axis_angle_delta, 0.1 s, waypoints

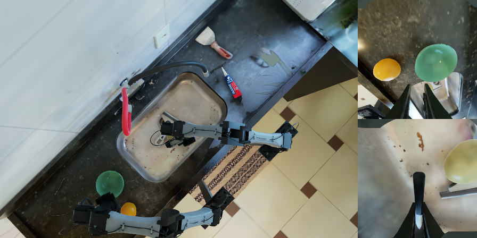R 324 77 84, -29 2 -96, 91 -31 -28, 15. L 375 512 291, 11 -1 -99, 95 -29 10, 28. Camera 350 117 1409, 6 -6 -100, -71 -71 0

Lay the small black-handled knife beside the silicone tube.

right position: 1.5 0.6 2.8; rotation: 0.55 -0.84 0.00 3.8; gripper: 0.0
left position: -0.1 0.0 0.1; rotation: 0.56 -0.82 -0.11 0.3; gripper: 2.9
